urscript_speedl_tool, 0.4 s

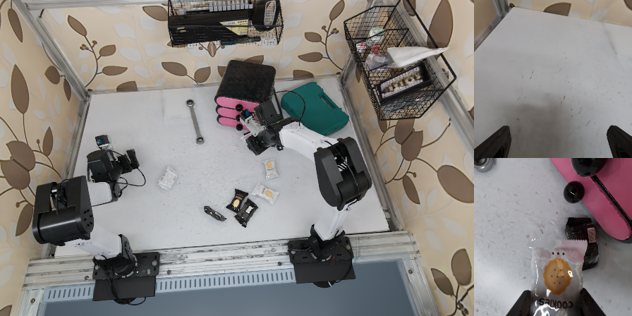R 53 881 570, -31 88 37, 77 -1 64, 39. L -436 899 534, -13 52 85, 97 -11 21, 90. Camera 969, -1 87 50, 100 1 0

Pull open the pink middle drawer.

speedl(in_tool([-0.015, 0.034, -0.031, -0.06, 0.00, 0.12]), a=5) # right
rq_move(156) # right
speedl(in_tool([0.001, 0.042, 0.000, -0.03, 0.00, 0.02]), a=5) # left
rq_move(0) # left
